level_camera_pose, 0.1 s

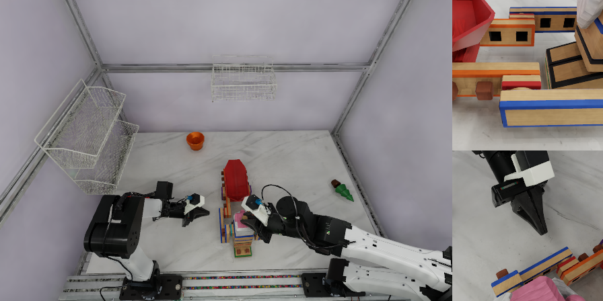R 64 669 284, -78 51 36, 42 0 91, 20. L -73 813 368, 93 36 7, 8 -1 -100, 0. Camera 878, 0 76 65, 100 0 0
R516667321422551536542500591020 L482703342593536507508499400000

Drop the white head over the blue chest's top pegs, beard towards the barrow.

R516668321422551536542500591000 L482703342593537507508499400000
